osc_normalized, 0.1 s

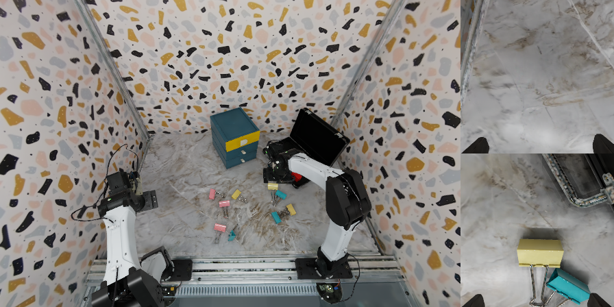R 357 -163 85, 21 -1 -98, -6 -100 0, 75. L 214 397 164, 44 12 -89, 26 -96 0, 76. Camera -123 51 877, 64 0 -77, -1 -100 -1

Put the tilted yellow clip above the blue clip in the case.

[0.000, 0.000, 0.000, 0.000, 0.000, 0.000, -0.70, 0.000, 0.000, 0.000, 0.000, 0.000, 0.000, -0.70]
